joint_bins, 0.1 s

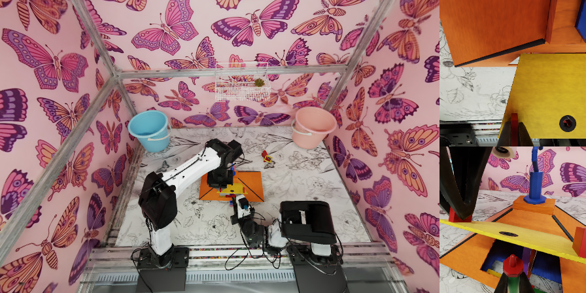R joints 80 112 24 77 59 10, 203 8 103, 94 34 -10, 34 -94 -1, 9. L joints -45 106 95 -82 2 -40, 234 69 155, -7 0 -100, -6 -100 0, 5. Camera -118 65 872, 63 0 -78, -2 -100 -2

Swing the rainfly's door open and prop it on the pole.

126 128 129 127 126 128 0 128 128 128 128 128 128 0
